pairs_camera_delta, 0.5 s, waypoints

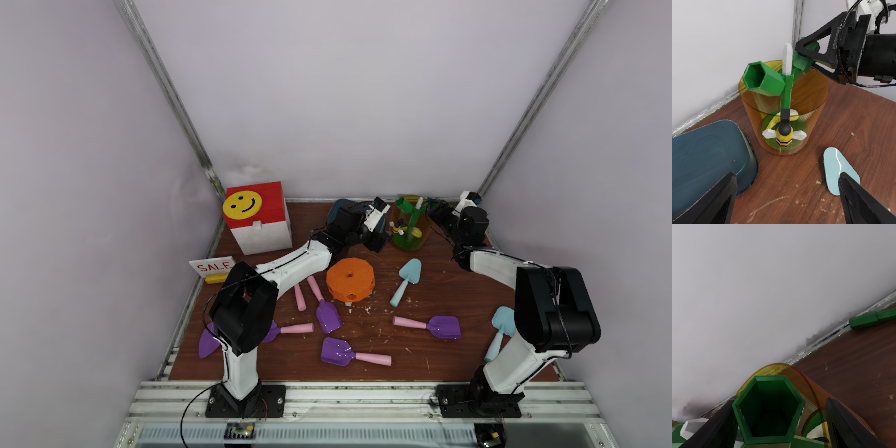R 351 -60 839, -13 -60 79, 73 48 48, 60. L 145 12 766, 73 -16 66, 61 58 -54, 79. Camera 800, -1 -64 -77

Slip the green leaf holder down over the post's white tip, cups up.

R: position x=+2 y=-3 z=-16 rotation rx=+2.4 ry=-0.5 rz=+0.2 grip=+1 | L: position x=+0 y=+0 z=+0 rotation rx=-0.1 ry=+0.0 rz=+0.1 grip=+1
